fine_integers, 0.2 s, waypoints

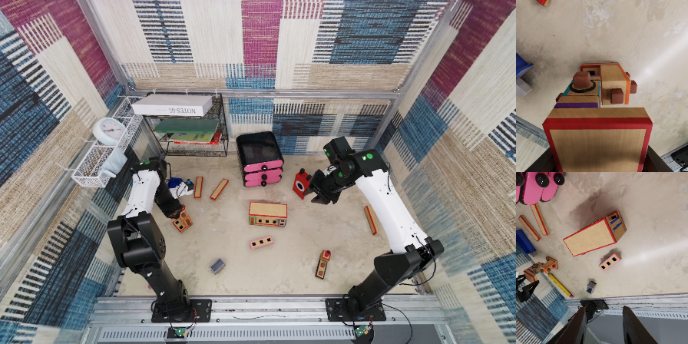R 298 -137 277, 13 43 -89, -51 -74 -43, 34. L 322 379 134, -3 -1 -100, -73 -69 3, 63. Camera -105 47 911, 63 -1 -78, -1 -100 1
29790,-13738,27731,-25639,7531,0,3448,32172,37918,13444,28686,-12328,-410,6328

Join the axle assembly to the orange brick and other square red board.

29787,-13711,27711,-25639,7532,1,3486,32337,37998,12361,28819,-12503,-46,2268
